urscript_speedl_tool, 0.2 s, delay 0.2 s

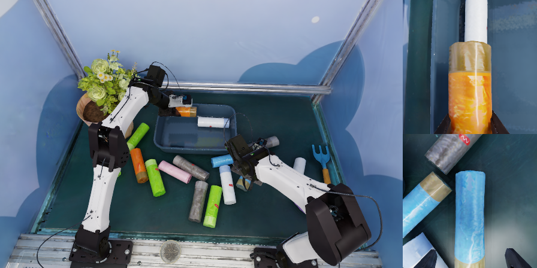R 175 784 372, 22 90 37, 86 0 -51, 72. L -104 753 639, 52 82 24, -5 31 -95, 36. Camera 870, -1 82 57, 100 1 0

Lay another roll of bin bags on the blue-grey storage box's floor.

speedl(in_tool([-0.004, -0.002, 0.080, 0.02, 0.03, 0.00]), a=5) # right
rq_move(60) # right
speedl(in_tool([-0.087, 0.003, 0.151, -0.02, -0.01, -0.04]), a=5) # left
rq_move(184) # left
